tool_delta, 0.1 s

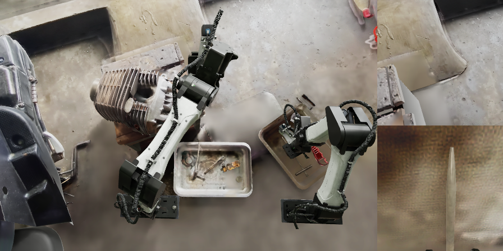R 445 1210 160, 9 99 -5, 87 -6 48, 27. L 36 738 391, 1 63 78, 100 0 -1, 36. Camera 880, -2 97 22, 100 2 0

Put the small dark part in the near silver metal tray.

R508510454500502503501 L500500500
